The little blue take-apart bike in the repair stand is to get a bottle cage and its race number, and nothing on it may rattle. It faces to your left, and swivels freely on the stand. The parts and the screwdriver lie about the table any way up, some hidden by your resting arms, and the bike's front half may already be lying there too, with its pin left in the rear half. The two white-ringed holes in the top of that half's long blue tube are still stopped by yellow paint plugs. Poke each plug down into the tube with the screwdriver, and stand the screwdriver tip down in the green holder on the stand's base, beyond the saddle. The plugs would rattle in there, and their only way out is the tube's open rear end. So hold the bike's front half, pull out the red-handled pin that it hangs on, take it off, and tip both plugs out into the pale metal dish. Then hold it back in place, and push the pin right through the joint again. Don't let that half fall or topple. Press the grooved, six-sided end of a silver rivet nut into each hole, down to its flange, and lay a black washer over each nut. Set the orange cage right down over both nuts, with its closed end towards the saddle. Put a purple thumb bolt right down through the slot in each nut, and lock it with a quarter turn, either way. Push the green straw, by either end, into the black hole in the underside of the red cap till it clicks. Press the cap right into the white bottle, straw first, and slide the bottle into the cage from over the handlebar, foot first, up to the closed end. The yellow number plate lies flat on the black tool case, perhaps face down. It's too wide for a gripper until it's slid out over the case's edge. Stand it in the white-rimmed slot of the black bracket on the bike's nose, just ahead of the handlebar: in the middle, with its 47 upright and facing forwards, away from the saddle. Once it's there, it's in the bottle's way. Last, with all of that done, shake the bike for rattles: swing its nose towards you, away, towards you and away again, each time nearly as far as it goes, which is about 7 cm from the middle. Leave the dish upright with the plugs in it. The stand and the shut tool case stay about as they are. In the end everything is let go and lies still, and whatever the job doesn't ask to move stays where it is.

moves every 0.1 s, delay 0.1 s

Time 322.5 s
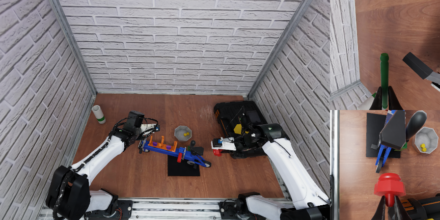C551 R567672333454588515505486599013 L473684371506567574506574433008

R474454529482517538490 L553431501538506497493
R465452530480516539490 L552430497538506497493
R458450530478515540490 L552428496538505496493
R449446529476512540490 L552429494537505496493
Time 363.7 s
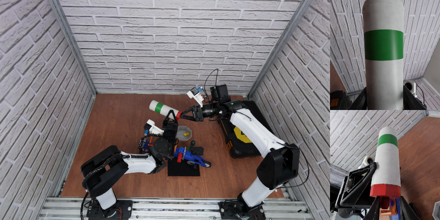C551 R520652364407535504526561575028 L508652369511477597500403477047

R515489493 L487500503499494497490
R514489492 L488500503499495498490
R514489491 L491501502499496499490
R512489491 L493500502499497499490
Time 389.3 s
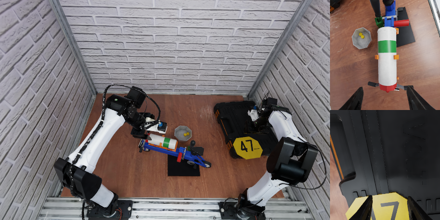C551 R619695368499598522600502495050 L488662346545589509473523407061

R504499502
R503499501
R503500500
R502500499
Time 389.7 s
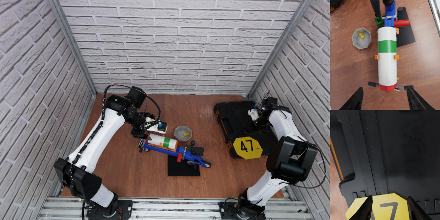C551 R619695368499598522600502495050 L488662346545589509473523407061

hold
hold
hold
hold
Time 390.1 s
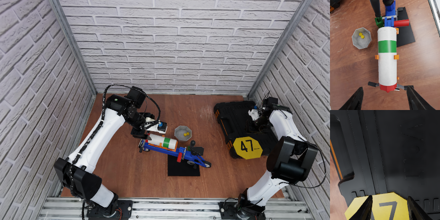C551 R620695368499598521600502495050 L488662346545589509473523407061

R508498489502503499500
R515496477503506498500
R524494457506510499496
R528489445510512499500
R520490439514514505494
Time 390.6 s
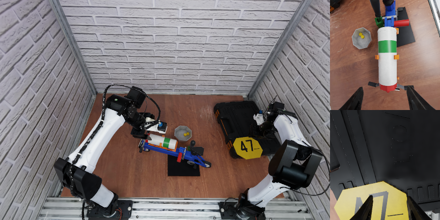C551 R627695356502598522599502484047 L488662346545589509473523407061

R509496440517513512500
R487505445518512521500
R471510451519511528500
R456510463521510532495
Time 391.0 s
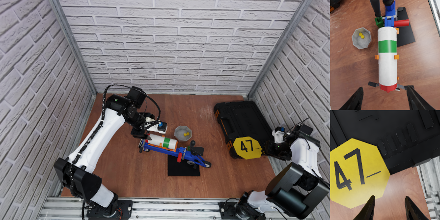C551 R630696333494593535592519465043 L488662346545589509473523407061

R449508472523510534495
R448505483524510534500
R450502490525511534500
R458499499525513534500
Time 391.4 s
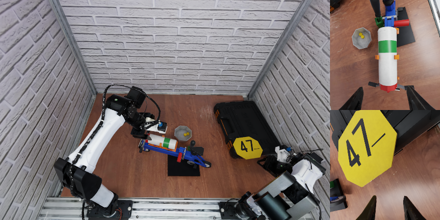C551 R618701323474580555573553458039 L488662346545589509473523407061

R464497504525514535500
R477497509524515534500
R487499512523516535500
R498501515523517535500
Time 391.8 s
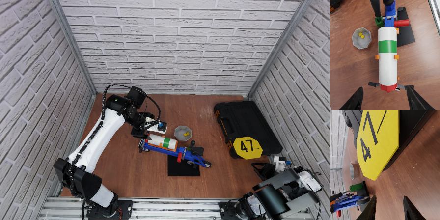C551 R612703323461557573542581459039 L488662346545589509473523407061

R507501517522518533500
R507497514518514522500
R504492510513509510500
R500489507510505503500
